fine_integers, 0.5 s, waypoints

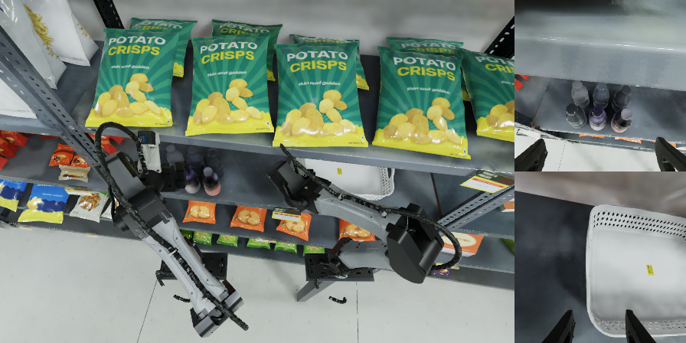R 271 -110 148, 77 -21 -60, -10 -97 22, 46. L 191 271 322, 84 -2 -55, -1 -100 2, 93. Camera -182 32 928, 50 0 -86, 1 -100 0
27125,-10992,14763,26175,44,12537,4576,19138,27062,32210,27417,37,14825,9320

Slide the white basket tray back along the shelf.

done
